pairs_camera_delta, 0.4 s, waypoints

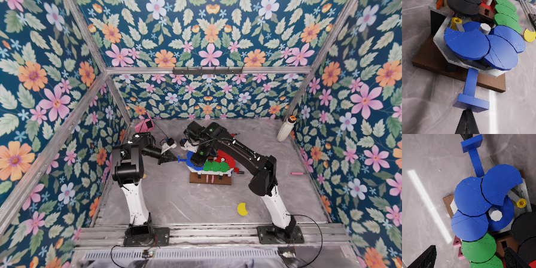R -9 127 815, -20 54 82, 43 -70 57, 70. L -142 141 913, 86 36 37, 12 55 -83, 0. Camera 883, 0 -64 -77

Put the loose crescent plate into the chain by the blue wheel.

R: position x=+26 y=+10 z=-18 rotation rx=-2.3 ry=-0.1 rz=-4.3 grip=-1 | L: position x=+0 y=+0 z=+0
